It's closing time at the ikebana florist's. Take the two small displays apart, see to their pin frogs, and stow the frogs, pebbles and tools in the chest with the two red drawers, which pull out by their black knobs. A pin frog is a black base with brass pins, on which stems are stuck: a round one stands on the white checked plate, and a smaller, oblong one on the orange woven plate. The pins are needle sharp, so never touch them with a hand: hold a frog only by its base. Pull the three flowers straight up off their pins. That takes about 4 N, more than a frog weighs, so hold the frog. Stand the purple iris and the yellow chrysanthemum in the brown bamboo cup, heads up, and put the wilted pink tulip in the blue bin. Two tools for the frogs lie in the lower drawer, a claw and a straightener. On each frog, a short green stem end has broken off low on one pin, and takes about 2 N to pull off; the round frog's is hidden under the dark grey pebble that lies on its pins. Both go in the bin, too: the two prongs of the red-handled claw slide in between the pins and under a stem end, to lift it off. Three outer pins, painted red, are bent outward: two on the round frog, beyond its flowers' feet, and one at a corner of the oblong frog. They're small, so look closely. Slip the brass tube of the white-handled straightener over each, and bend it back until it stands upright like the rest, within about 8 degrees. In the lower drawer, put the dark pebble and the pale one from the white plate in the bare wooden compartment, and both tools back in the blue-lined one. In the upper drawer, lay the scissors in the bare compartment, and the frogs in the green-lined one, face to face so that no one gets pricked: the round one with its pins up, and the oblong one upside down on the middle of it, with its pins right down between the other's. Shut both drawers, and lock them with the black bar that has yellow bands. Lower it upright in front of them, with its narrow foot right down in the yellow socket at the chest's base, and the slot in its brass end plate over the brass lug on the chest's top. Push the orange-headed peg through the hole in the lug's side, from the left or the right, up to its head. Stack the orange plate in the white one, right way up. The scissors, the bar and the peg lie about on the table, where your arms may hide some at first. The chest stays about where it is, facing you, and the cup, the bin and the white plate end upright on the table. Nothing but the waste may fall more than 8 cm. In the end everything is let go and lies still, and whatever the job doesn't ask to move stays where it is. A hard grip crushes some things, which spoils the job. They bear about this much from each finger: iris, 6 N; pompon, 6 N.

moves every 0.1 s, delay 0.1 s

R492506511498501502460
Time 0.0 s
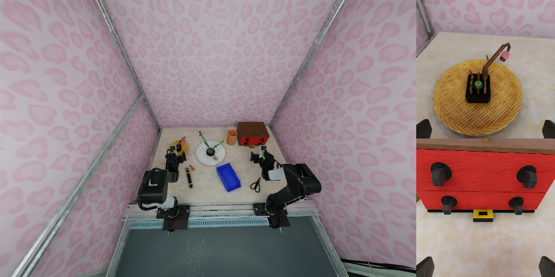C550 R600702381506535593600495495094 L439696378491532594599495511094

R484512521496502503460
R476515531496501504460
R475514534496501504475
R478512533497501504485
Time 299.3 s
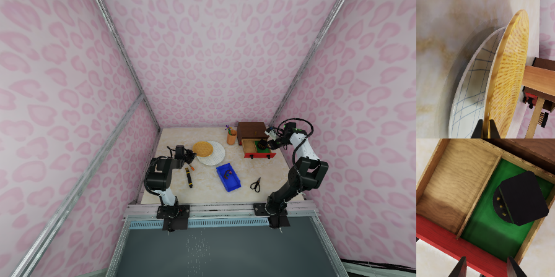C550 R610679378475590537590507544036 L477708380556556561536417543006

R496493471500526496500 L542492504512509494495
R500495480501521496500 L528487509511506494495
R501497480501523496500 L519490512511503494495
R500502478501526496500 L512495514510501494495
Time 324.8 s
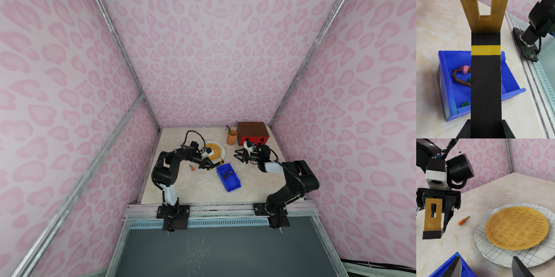C550 R546681364405509528530528591045 L510693346589538476496454411024

R466515460486484505500
R467518464485486504500
R468520468484487502500
R478521476484491500500
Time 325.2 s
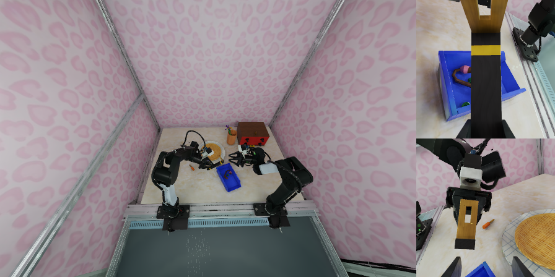C550 R534681355401503512513530595045 L510693346589538476496454411024

R480520482485495499500
R481518487486498498500
R478520488486499497500
R480520491486499496500
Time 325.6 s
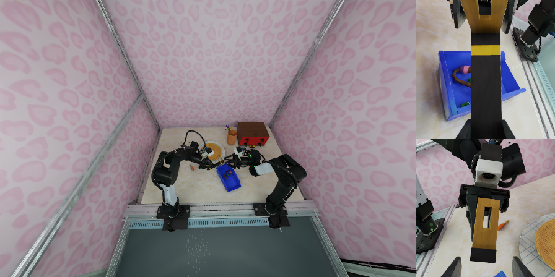C550 R527683350400501504504533594045 L510693346589538476496454411024

R485519495487500496500
R488518496487501495500
R489519495487501495500
R489520494487500495500
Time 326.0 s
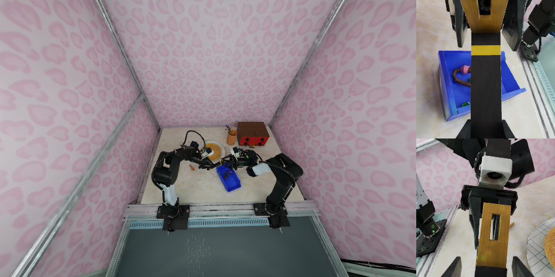C550 R523683349400501503503533594045 L510693346589538476496454411024

R489520495487500495500
R490521495487500495500
R492520495487500495500
R495520495488500495500
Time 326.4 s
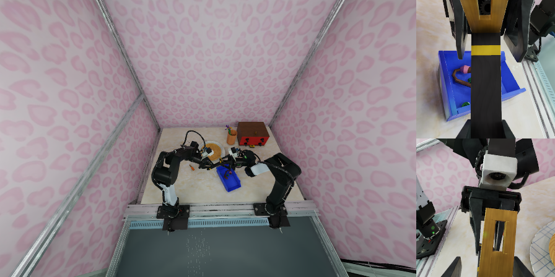C550 R520683349400501502502534594045 L510693346589538476496454411024

R497519495488500495500
R498519495488500495500
R498519495488500495500
R498519495488500495500
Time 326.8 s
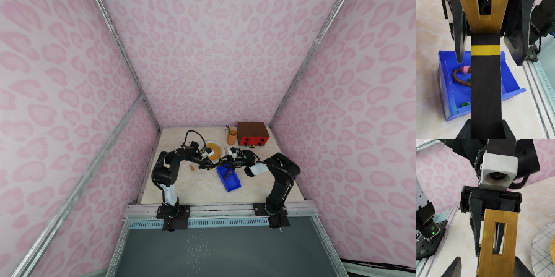C550 R519683349400501502502534594045 L510693346589538476496454411024

R499518495489500495500
R500516496490501495500
R501514496492501496500
R501511496494500497500
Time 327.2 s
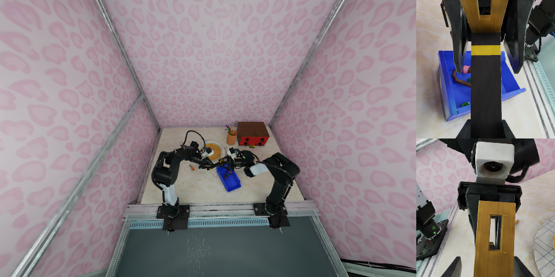C550 R518686349400503502503540592045 L510693346589538476496454411024

R501506497497500498500
R501502499
hold
R500498499
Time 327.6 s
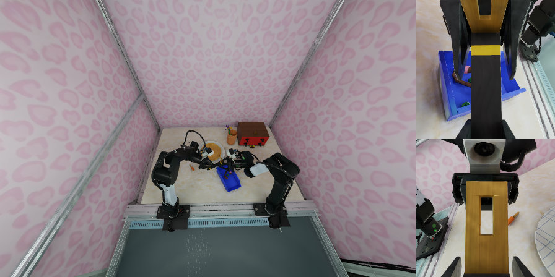C550 R519688348400506502505545589045 L510693346589538476496454411024

R500497499
R500497500
R500497500
R500497500
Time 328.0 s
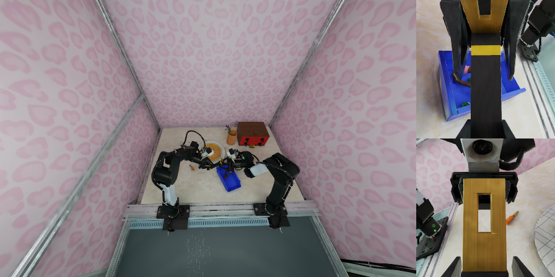C550 R519689348400507503505545589045 L510693346589538476496454411024

R500497500
R500497500
R500497500
R500497500
R500497500
R500497500
R500497500
R500498500
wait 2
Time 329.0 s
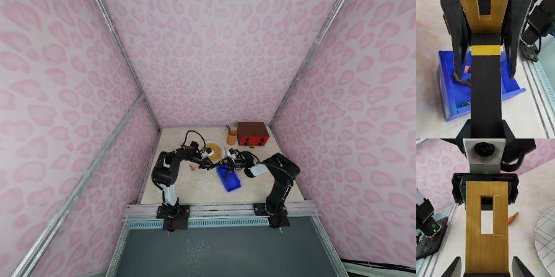C550 R519688348400506503505544590045 L510693346589538476496454411024

hold
R500499500500500500467
R500499500500500500467
R500500500500500500483
R500500500500500500490
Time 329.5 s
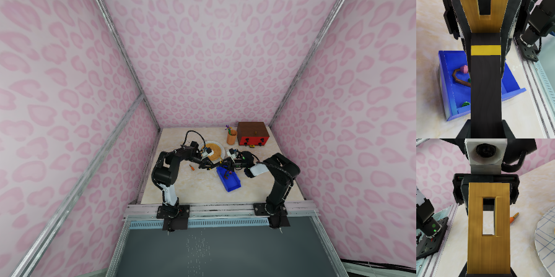C550 R519688348400506503505544590023 L510693346589538476496454411024

R500500500500500500490
R500500500500500500490
L500500500500500500520
L500500500500500500520
L500500500500500500514
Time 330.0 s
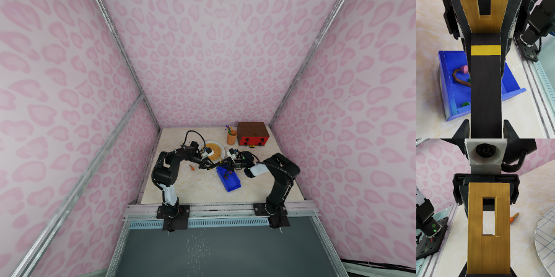C550 R519688348400506503505544590023 L510693346589538476496455411035

hold
R510505502497502497490 L488496497499501501500
R520511505494505493490 L477492494498503501500
R525504508492510488490 L469489505499500501500
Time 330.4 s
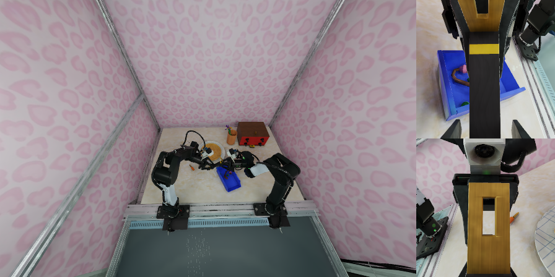C550 R520688348400507503506544590023 L509693345589538475495455411042

R527496513491515484490 L465489519500496502500
R527492512490516482490 L463495520501489504500
R529496514488517480490 L462501516501483506500
R535506520485517480490 L463504511501481507500
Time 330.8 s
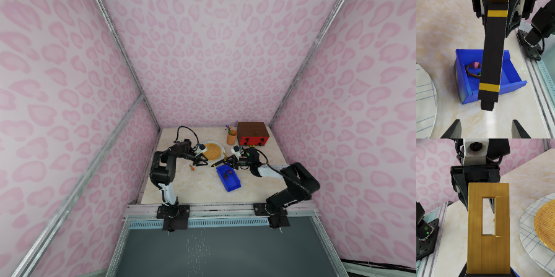C550 R527681350403517516522543588023 L498688351591539484502458409042

R541513523484517480490 L465501512504480507500
R538517519485514483490 L471501515504482507500
R539515518486513484490 L471504514503482507500
R539511517487513485490 L470505514502482507500
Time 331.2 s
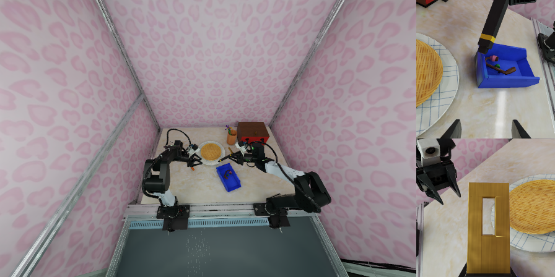C550 R538680358411534529543546578023 L488687352590543502521462410042

R537505518489512486490 L471504513502483506500
R538502519491513486490 L470503514502482506500
R539502519491513486490 L469503514503482506500
R538503518491513487490 L470503513503482506500
